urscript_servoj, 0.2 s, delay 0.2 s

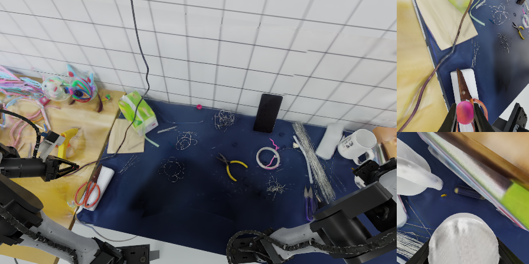R joints -67 102 71 -34 -3 -6, 174 -611 93, 22 -37 -90, -87 -50 0, 69. L joints 44 119 90 -87 40 78, 293 365 107, 21 -69 -69, -48 -69 54, 21. Camera 24 -33 819, 46 -4 -89, -8 -100 0
servoj([-1.1633, 1.7763, 1.2473, -0.6017, -0.0502, -0.0978]) # right
rq_move(67) # right
servoj([0.7717, 2.0729, 1.5758, -1.5190, 0.6957, 1.3678]) # left
rq_move(197) # left

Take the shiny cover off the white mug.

servoj([-1.1607, 1.8545, 1.1013, -0.3336, -0.0392, -0.0645]) # right
rq_move(76) # right
servoj([0.6253, 1.9224, 1.4477, -1.4533, 0.7294, 1.1000]) # left
rq_move(208) # left
